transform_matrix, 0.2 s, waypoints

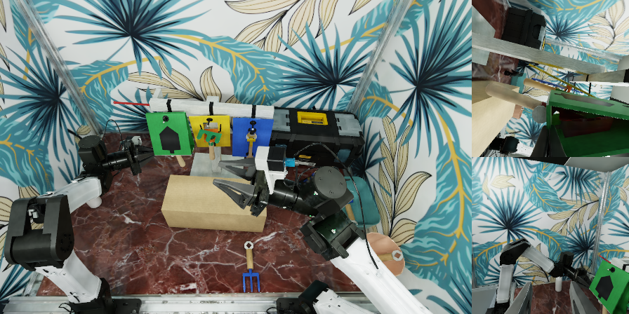R 169 -47 493, 21 95 21, 97 -22 4, 40. L 423 181 252, 38 -92 -4, 24 5 97, 4. Camera -108 -64 896, 62 -2 -78, 0 -100 2
right matrix: -0.087 0.974 0.211 0.169 -0.201 -0.224 0.954 -0.047 0.976 0.040 0.215 0.493; gripper: 0.040
left matrix: 0.894 0.240 0.379 0.423 0.377 0.055 -0.925 0.181 -0.243 0.969 -0.042 0.252; gripper: 0.004

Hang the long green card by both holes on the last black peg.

left matrix: 0.893 0.236 0.384 0.426 0.382 0.057 -0.923 0.181 -0.240 0.970 -0.039 0.254; gripper: 0.000
